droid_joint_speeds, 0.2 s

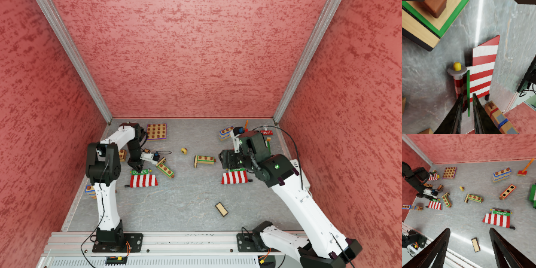R joints 29 63 77 -58 -1 19, 258 -155 293, 61 37 -70, 27 -93 -25, 68. L joints -4 126 98 -85 4 83, 327 274 42, -38 -4 -92, -92 -6 39, 17. Camera -122 -36 893, 63 -1 -77, -1 -100 1

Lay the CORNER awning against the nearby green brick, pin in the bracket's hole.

[0.00, 0.00, 0.00, 0.00, 0.00, 0.00, 0.25, 0.00, 0.00, 0.01, -0.02, 0.00, 0.00, 1.00]
